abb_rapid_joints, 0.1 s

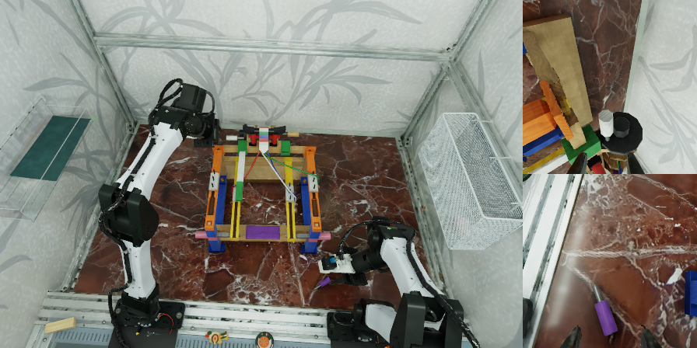R joints -4 66 34 -68 -37 -109, 125 -214 73, -9 61 -79, 98 18 2, 42. L joints -13 113 119 -57 10 -103, 491 148 243, 53 -31 -79, 83 2 55, 28. Camera -155 -23 967, 57 3 -82, 6 -100 0
T_ROB_R: MoveAbsJ [-4.4,66.2,34.2,-67.9,-36.6,-108.5], vmax, fine, tool0;
T_ROB_R: g_MoveTo 42.2;
T_ROB_L: MoveAbsJ [-13.5,113.2,119.0,-57.0,10.5,-103.0], vmax, fine, tool0;
T_ROB_L: g_MoveTo 27.7;

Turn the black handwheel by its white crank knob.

T_ROB_R: MoveAbsJ [-4.7,66.2,34.2,-68.5,-36.4,-108.7], vmax, fine, tool0;
T_ROB_R: g_MoveTo 43.0;
T_ROB_L: MoveAbsJ [-14.0,114.1,118.5,-55.3,12.2,-104.3], vmax, fine, tool0;
T_ROB_L: g_MoveTo 26.7;
